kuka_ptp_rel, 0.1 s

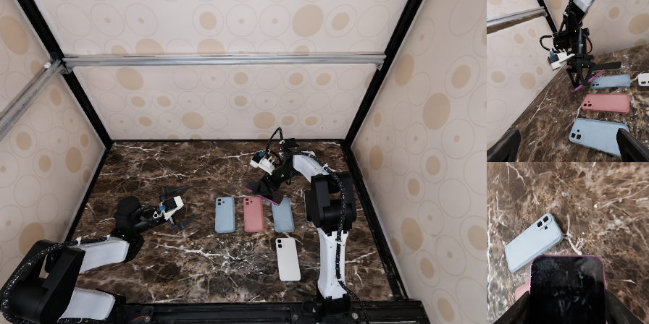R joints 8 126 97 -52 -43 -43, 425 -127 84, 1 69 -72, 82 -42 -39, 71. L joints -14 81 21 55 45 29, 301 101 186, 50 -86 -8, -80 -43 -42, 94. Camera -130 -54 900, 64 -2 -77, -1 -100 1

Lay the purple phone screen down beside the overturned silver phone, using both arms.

R: PTP_REL {A1 0.66, A2 -1.81, A3 -3.20, A4 3.83, A5 -1.54, A6 5.74}
R: GRIP(52.2)
L: PTP_REL {A1 0.11, A2 0.16, A3 0.22, A4 -0.14, A5 0.34, A6 -4.07}
L: GRIP(94.6)
